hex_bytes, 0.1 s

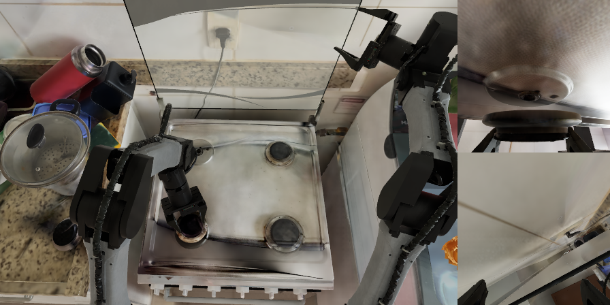R 271 491 585, -72 6 69, -35 83 -44, 89. L -112 819 231, 19 86 -48, 92 2 39, 64. Camera 779, -1 88 48, 100 1 0

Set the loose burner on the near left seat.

8008008008008008000CD804802808800800800622
